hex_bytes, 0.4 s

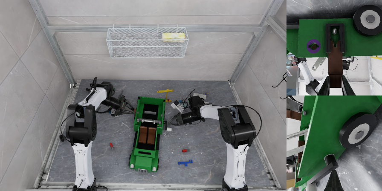R 147 849 487, -88 48 -2, 44 82 38, 0. L -59 767 516, 85 52 -9, 12 -2 99, 21. Camera 899, 0 78 63, 100 0 0

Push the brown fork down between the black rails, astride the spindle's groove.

800800800800800800FFF85E808832800800800FFF
